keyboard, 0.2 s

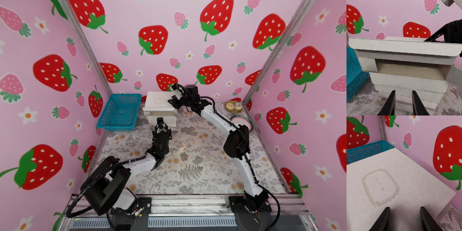R -14 566 607, -73 38 57, 61 -1 79, 43. L -75 595 437, -13 7 99, 99 -2 13, 24. Camera 798, 0 77 64, 100 0 0

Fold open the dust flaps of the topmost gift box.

L> a12 q8 x1
